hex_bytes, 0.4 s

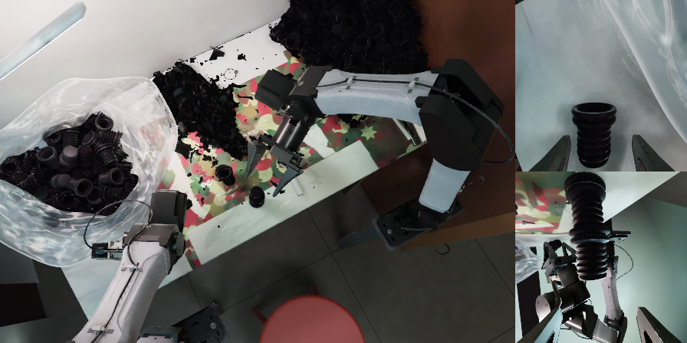R 10 678 182, -49 41 -77, 82 -9 -56, 69. L -252 777 48, -51 86 0, -5 -3 100, 58. Camera 798, 0 96 29, 100 0 0

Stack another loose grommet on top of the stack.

7B984F57282B94269A5DD7FB7FC8007FB7F68045F5
